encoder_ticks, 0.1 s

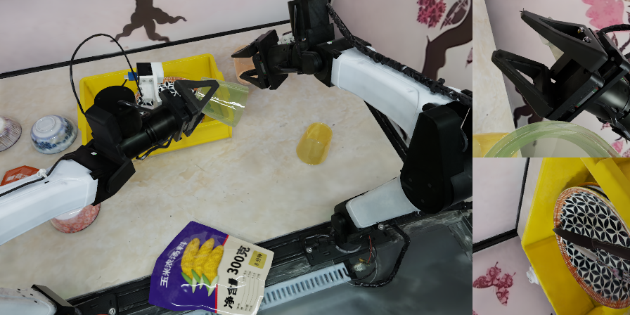R joints 6 80 60 -17 -34 78, 382 -174 218, 60 62 -51, -48 -23 -85, 45. L joints -47 88 49 32 18 -70, 286 -73 250, 42 -90 -10, -25 -22 94, 71. Camera -112 -12 711, 48 -15 -87, -29 -96 0
2118,2953,2729,1853,1666,2934,45,1513,3047,2610,2417,2257,1254,71

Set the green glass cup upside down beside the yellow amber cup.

2118,3054,2883,1682,1787,2961,46,1496,3111,2729,2291,2270,1433,30
